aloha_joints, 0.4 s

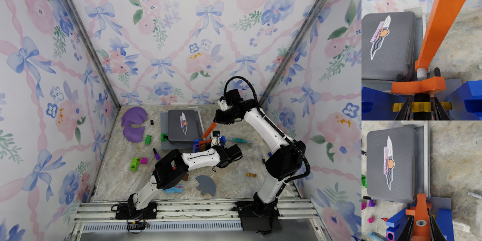R joints 19 105 103 -60 -10 21, 411 -127 228, 37 33 -87, 8 -94 -33, 20. L joints -67 128 102 -44 -55 -56, 320 -88 122, 83 14 -54, 7 -99 -15, 28. Camera -116 85 900, 62 -1 -78, -1 -100 0
[-1.170, 2.239, 1.788, -0.775, -0.961, -0.982, 0.30, 0.340, 1.828, 1.802, -1.046, -0.180, 0.361, 0.22]

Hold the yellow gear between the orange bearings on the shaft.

[-1.170, 2.234, 1.777, -0.753, -0.974, -0.980, 0.30, 0.326, 1.851, 1.822, -1.032, -0.192, 0.352, 0.07]
